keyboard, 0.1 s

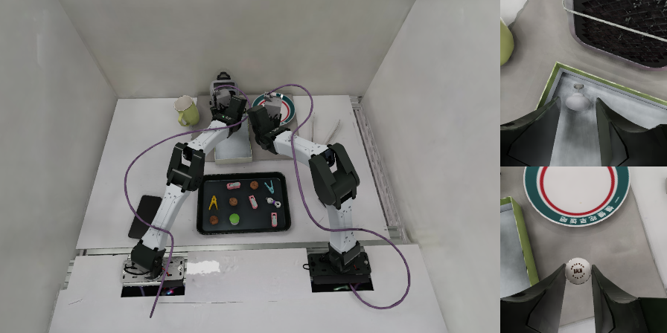R 83 847 667, 19 50 85, 98 0 -22, 27. L -117 930 778, -37 50 78, 91 2 42, 36. Camera 969, 1 87 50, 100 -1 0

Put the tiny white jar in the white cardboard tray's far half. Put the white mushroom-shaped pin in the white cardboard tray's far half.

R> d1 f1 w3 x17 L> d1 r15 s1 x1
